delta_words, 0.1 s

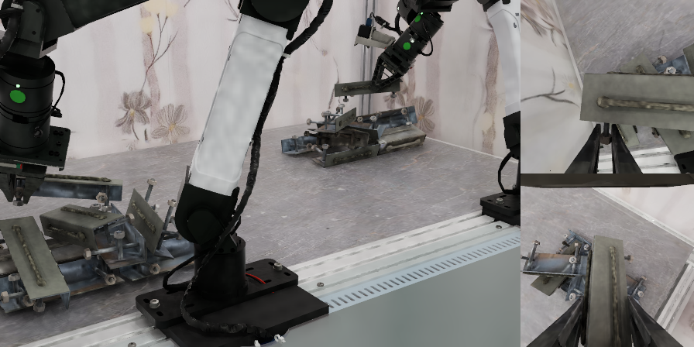R 269 254 1476, -56 81 18, 34 3 94, 56. L -301 265 759, -28 89 37, 96 22 20, 15. Camera 401, 0 30 95, 100 0 0

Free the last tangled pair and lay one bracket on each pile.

R down 30 near 10 tipnear 5 ccw 1 tipright 1 close 41 L right 8 down 9 away 7 tipaway 4 tipright 2 close 15
